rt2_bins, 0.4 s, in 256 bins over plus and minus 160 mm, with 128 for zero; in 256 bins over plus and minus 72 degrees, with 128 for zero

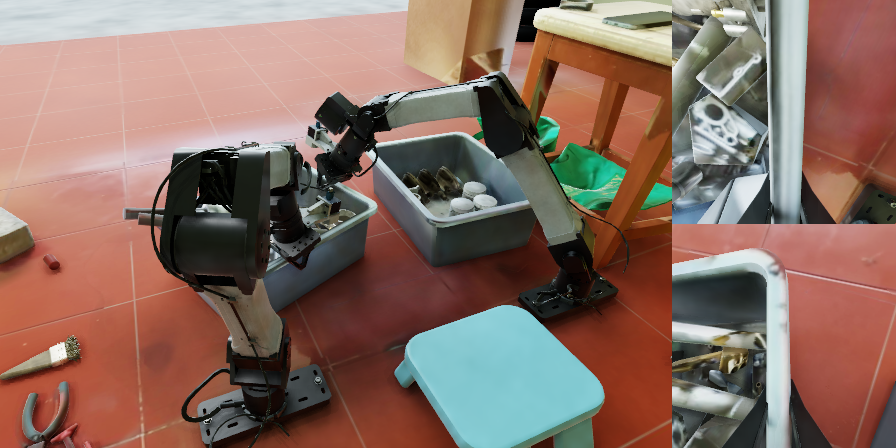R 446 40 108, 45 31 -84, 32 -93 -17, 16. L 208 183 100, 15 -19 -97, -93 -35 -7, 15. Camera -412 360 647, 75 -31 -58, -38 -92 0

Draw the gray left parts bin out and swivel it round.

0 124 108 143 131 128 107 252 127 119 144 124 124 109 255
